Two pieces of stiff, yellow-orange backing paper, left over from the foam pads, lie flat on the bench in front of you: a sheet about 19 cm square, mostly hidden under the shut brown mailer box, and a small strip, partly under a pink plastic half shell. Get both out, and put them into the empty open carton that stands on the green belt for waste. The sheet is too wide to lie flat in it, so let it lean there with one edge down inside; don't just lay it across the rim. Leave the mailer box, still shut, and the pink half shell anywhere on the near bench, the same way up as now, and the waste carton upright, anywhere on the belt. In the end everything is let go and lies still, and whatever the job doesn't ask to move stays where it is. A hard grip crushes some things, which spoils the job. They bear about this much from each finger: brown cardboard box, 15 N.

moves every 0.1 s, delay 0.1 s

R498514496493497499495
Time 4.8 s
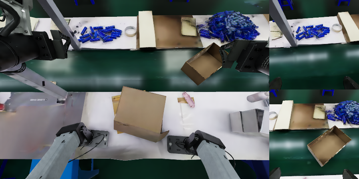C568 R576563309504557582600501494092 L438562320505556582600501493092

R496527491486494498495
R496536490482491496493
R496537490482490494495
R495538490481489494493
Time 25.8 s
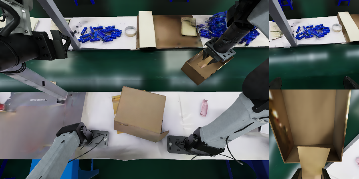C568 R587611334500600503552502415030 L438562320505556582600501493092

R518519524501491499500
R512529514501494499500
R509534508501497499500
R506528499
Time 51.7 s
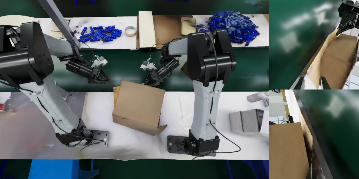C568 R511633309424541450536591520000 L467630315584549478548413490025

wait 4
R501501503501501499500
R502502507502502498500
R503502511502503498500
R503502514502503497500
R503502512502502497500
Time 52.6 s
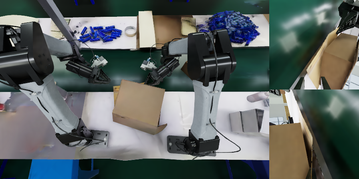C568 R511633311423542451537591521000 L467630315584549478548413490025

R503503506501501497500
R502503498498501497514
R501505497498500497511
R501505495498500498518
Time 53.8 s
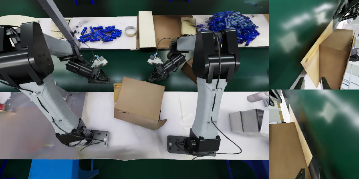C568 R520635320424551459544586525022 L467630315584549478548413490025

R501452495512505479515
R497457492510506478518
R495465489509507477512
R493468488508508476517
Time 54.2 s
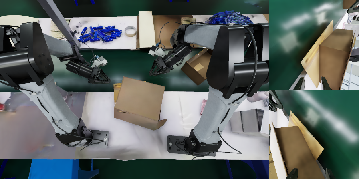C568 R521622323433570475560570538045 L467630315584549478548413490025

R492467488509509476512
R491468489510509477517
R492469490511510477512
R493473491512510477516
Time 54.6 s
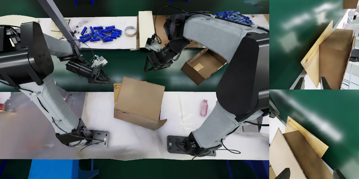C568 R516612323449585489575551543067 L467630315584549478548413490025

R494474493514511476511
R490471493515511477517
R487468493517511477512
R489471494516510481506
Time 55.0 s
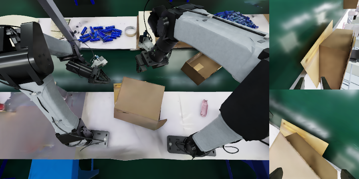C568 R511607321469595502586528543089 L467630315584549478548413490025

R495476494513509485500
R502481495511509489500
R502483495510507491500
R500482494510505492500
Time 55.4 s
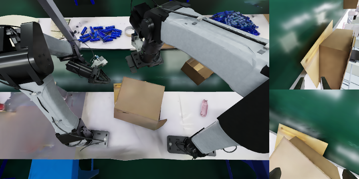C568 R507604320483598512591511541092 L467630315584549478548413490025

R498481493509504493500
R498480494509504494500
R500481495508504496500
R502484496506503498500
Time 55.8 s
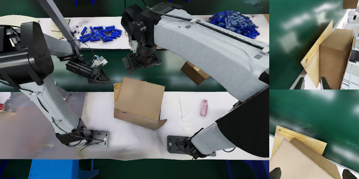C568 R505603319489598517592504539092 L467630315584549478548413490025

R504485496505502499500
R503485495505501499500
R503485495505501499500
R503485495505501499500
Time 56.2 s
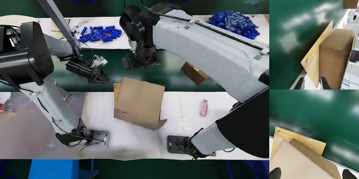C568 R505602319490598519593502538092 L467630315584549478548413490025

R502487495504501499500
R502492496
R501498498
hold
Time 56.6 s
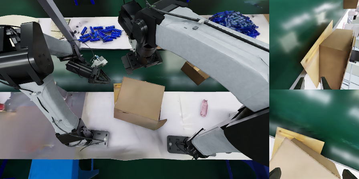C568 R505598318491597523593500537092 L467630315584549478548413490025

hold
hold
hold
R487508498499496500500 L501509498500498500500
R474515498499493500500 L503518496500496500500
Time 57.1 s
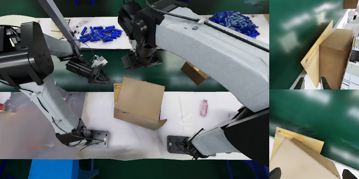C568 R505598318492597523593499537092 L467630315584550479548413489025

R470519499499492500500 L504518494498496500500
R466526501498492499500 L508512494496496499500
R464530501498491499500 L512508495496496499500
R467527502498492499500 L512505496497496498500
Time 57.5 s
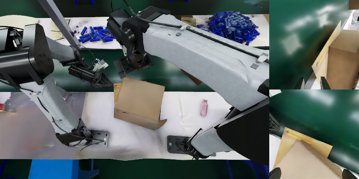C568 R496602316489597523590500544092 L467636314584552482550414489025

R475533499498493499500 L515500496497497498500
R481540499499494500500 L515497499498497498500
R488541496497495498500 L513496500
R499548490494496495500 L511496499
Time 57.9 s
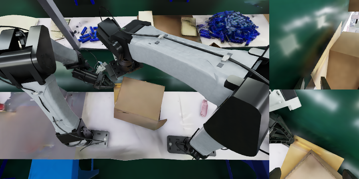C568 R487608317485596525587501550092 L471638312585549483549413493025

R502546491495497496500 L510496499
R505543491496498497500 L509496498
R505539491495498496500 L508496498
R504533492495498497500 L506496499
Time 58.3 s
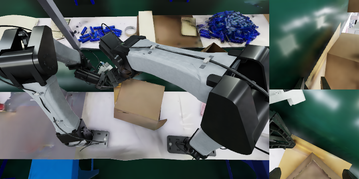C568 R487617315485596524586500551092 L474638312586549483549413494025

R503528494496498497500 L505496499
R503525494496498497500 L503496500
R502522494496498497500 L502496500
R502520495496498497500 L502493500498500499492
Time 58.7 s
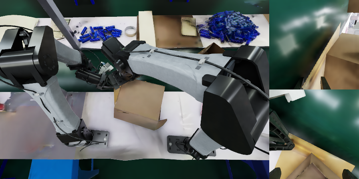C568 R488620315485596524586500551092 L475638312586549483549413495025

R502519495496498497500 L503490500495499498492
R502519495496498497500 L503490502495499497500
R502519495496498497500 L503488505494498496492
R502516496496499497500 L503488508494497495492
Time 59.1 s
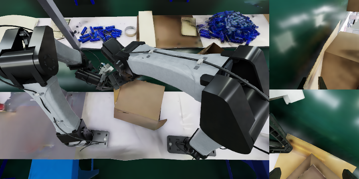C568 R488622314486596523586500551092 L475636310586547480548412500016

R501510497498499499500 L503490508494497495500
R499503499 L503493508497497496490
R499501499 L502495508499497496490
L502496508500498497500
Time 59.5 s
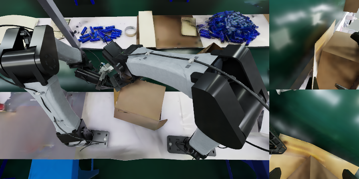C568 R488625314488597521586499552092 L476634310587544478546411506001

L501497507
L501498507
L501498507
L501498506
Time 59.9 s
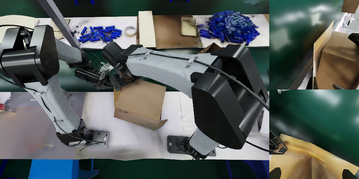C568 R488625314488597521586499552092 L476633310588543478545411506000

L501498505
L501499503
hold
hold
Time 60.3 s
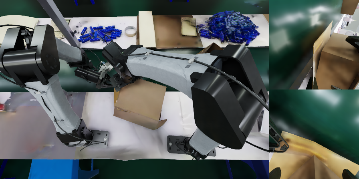C568 R488625314488597521586499552092 L476633311588542479544411506000

hold
hold
hold
hold
R499499495 L500499515500499499500
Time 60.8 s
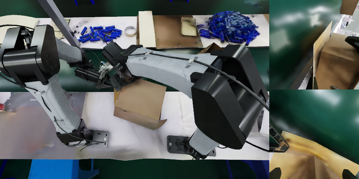C568 R488625314488597521586499552092 L476633312589542479544410506000

R498499491 L499499530
R498498491 L499499529501498499500
R498496490 L500498532501497498500
R498494489 L500496536500497497500
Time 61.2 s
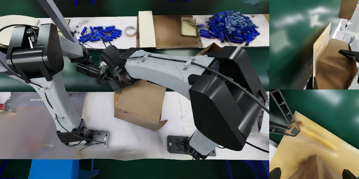C568 R488627311488597520584499554092 L476633319589541480543410506000

R498493490 L500497533500497498500
R498492489 L500497535501497498500
R498491489501503501500 L499495538500496497500
R499491491501503501500 L499496533501496497500
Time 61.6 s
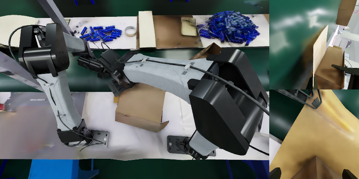C568 R487627308489597520584498554092 L476633330590540481542409508000

R498491490501503502500 L499497533501496497500
R499491488501503502500 L499496537500496497500
R498491489501503502500 L499497532500497498500
R499491494501503502500 L500497533500497498500
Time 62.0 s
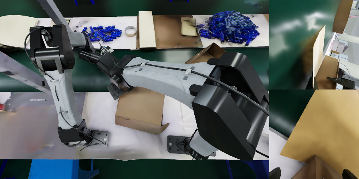C568 R486627304489597520584498554092 L476632342591538484539408508000

R500491498501503502500 L500497536500497498500
R501492499501503502500 L500498530500497498500
R497479506501504502500 L501497517499497499500
R492466513502506502500 L502494508498496499500
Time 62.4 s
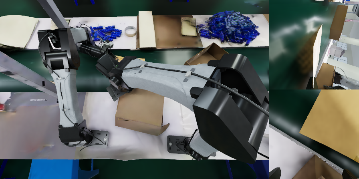C568 R486627303490597520584498554092 L475631353592536487537408507000

R486456520504507503500 L502492506498495500500
R490451522506508505500 L503488505498495500500
R502454516505509503500 L503483501497496500500
R511456512504510502500 L503477500498496499500
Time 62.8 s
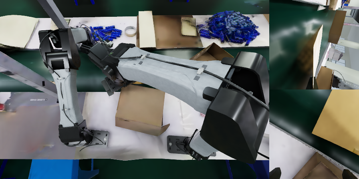C568 R483616305489597520586499551092 L476632355593535490536407511000

R522458514506510503500 L503472501501497499500
R533460515508510505500 L503470500502497499500
R543464514508510504500 L503471500502497500500
R534476509506508501500 L503477499
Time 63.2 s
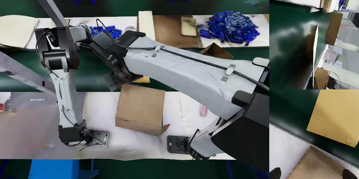C568 R489607307489597523590500544092 L477628356594534493535407513000

R535483507505506500500 L503477498500498500500
R541488505504506499500 L503478497500498500500
R549485506505507500500 L503476497501497499500
R535483506506505501500 L502477498
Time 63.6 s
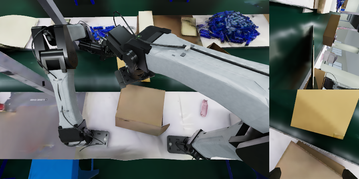C568 R501604308490596525593499538092 L477625356594534495534407514000

R534483505506504501500 L503476498
R539486505505504500500 L504476498501498500500
R547485506505506500500 L505475497502497500500
R534486505504504500500 L504477497
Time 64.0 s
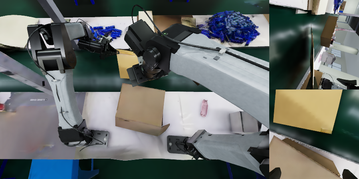C568 R512601309491595528594499533092 L478621357594533497533407514000

R533487502504503500500 L505476496500497499500
R538489500503503500500 L506478496500497499500
R546487500503505500500 L507477495500496499500
R533487500503503501500 L506479495499497499500
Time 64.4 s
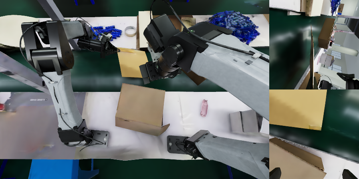C568 R524599310493595532596498528092 L480618357594533501532406513000

R532489500503502500500 L507478495498496498500
R536490499502503500500 L508480496499496498500
R545489499502504500500 L509479494498495498500
R532489498502502501500 L507480494498496499500
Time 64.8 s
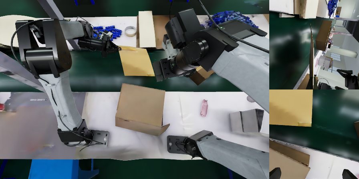C568 R535596311494594534597498522092 L482615358595531505531406512000

R531490498502501501500 L507479493497496498500
R534490497502502501500 L508481494498496498500
R543489497503503501500 L510481493497495498500
R529490497503501500500 L508483493496496499500
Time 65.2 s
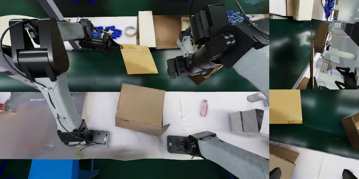C568 R547594311495593536598498517092 L484612358595530509529405511000

R529490497502501500500 L508482492495496499500
R533491497502502501500 L508483494497496499500
R542488498503503501500 L509482494498495499500
R528488499503501501500 L507484493497496499500
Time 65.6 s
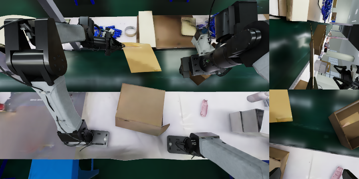C568 R559593311497593536599499512092 L488610358595528512527404512000

R527486499504500500500 L506485493496495499500
R532483501505501501500 L507486494497495499500
R541480502506503500500 L509485494497494499500
R528481504505501500500 L506487494496495500500
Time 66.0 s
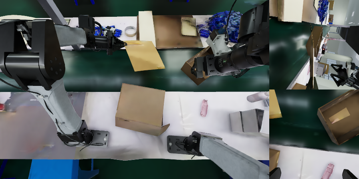C568 R570592310498593537600499508092 L490607358596525515524404512000

R528484504504500500500 L505488495495494501500
R533486504503501501500 L505489497497493501500
R542485504504503501500 L507487497499493501500
R528486504504501500500 L505489496498494501500
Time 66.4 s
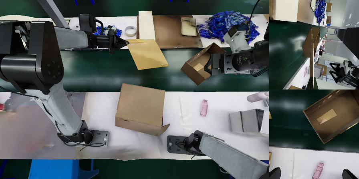C568 R581589311499592540600500503092 L493604358596523517521403513000

R528486503504500500500 L505489497497493501500
R533485503504501501500 L505489498498492501500
R540485504504503501500 L506488498499492501500
R529488504503501500500 L504489498498493501500
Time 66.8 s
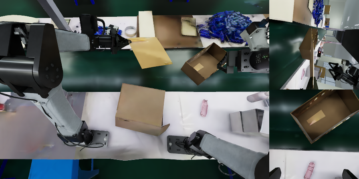C568 R592587311500591541600500499092 L496602357595522520520403514000

R524488503503500500500 L500492499498494502500
R522487502503501500500 L498495499499495502500
R523488503504502500500 L497495499501495502500
R520489502503501500500 L497495499501496502500
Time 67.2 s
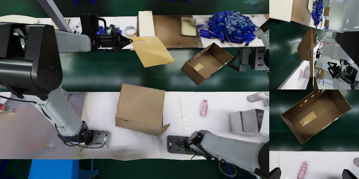C568 R600586311501591542600501497092 L497601357595522522519403517000

R517490502503501500500 L497494499501496502500
R515490502 L498494500502497502500
R513490502 L499497500
R512490502503501500500
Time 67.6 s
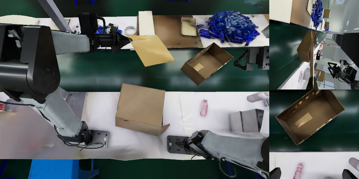C568 R605585312501590543600501496092 L497599357594523525520403516000

R512491501 L500503499
R513491501
R510491502
R507492501
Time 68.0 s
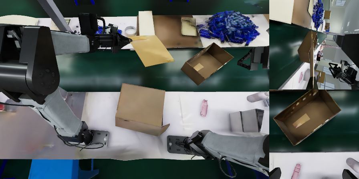C568 R607584312501590544600501495092 L497599357594524526520403516000

R504492501
R505492501
R505492501
R505492501
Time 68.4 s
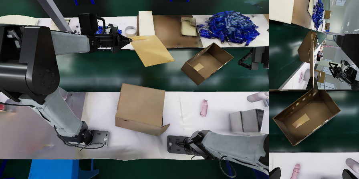C568 R608584312501590544600501496092 L497599357594524526520403516000

R503495500
R502497500
hold
hold
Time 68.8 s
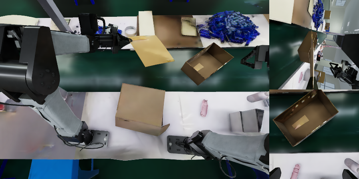C568 R609583312501589546600501495092 L497600357594524526520404516000

hold
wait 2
L515498500504500500500
L530497499508499500500
L541498499508498500500
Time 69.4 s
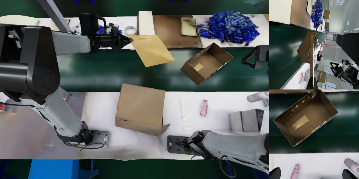C568 R609582312501589546600501495092 L499599357594523526520403511000

L531502500503496501500
L527502504502494501500
L529502506505493501500
L536502507507493501500
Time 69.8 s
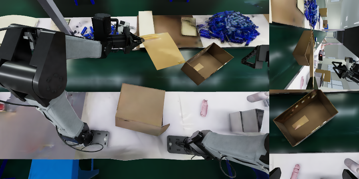C568 R609582312501589546600501495092 L513596355594519526520402500000

L529507506503494502500
L528511508503493502500
L530511511505492502500
L537511512506492502500
